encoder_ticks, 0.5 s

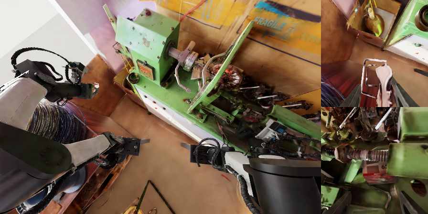R joints -84 73 7 8 -54 -45, 155 -402 133, 83 -22 -51, -32 -94 -12, 72. L joints 44 80 52 -43 20 45, 252 389 207, 46 -4 -89, -9 -100 0, 50. Camera 57 -2 666, 28 8 -96, 10 -99 -5
1094,2882,2127,2137,1437,1539,72,2544,2957,2635,1558,2277,2560,50

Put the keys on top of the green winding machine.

1187,3000,2105,2395,1515,1684,72,2544,2957,2635,1557,2278,2560,43
